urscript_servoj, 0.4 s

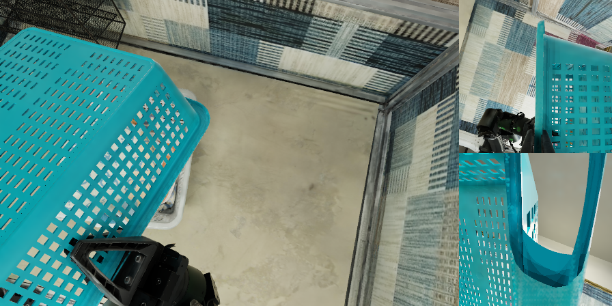R joints 32 78 61 82 -16 -41, 253 -97 570, 22 45 87, -4 -88 47, 8. L joints -6 84 88 -5 65 -108, 367 114 446, 33 -94 -2, 33 10 94, 6. Camera 304 -216 866, 22 5 -97, 24 -97 0
servoj([0.5616, 1.3605, 1.0595, 1.4377, -0.2757, -0.7162]) # right
rq_move(233) # right
servoj([-0.1011, 1.4694, 1.5321, -0.0936, 1.1349, -1.8779]) # left
rq_move(239) # left

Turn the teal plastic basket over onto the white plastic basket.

servoj([0.5615, 1.3716, 1.0422, 1.4753, -0.3029, -0.7096]) # right
rq_move(255) # right
servoj([-0.0940, 1.4612, 1.5300, -0.0506, 1.1354, -1.9018]) # left
rq_move(255) # left
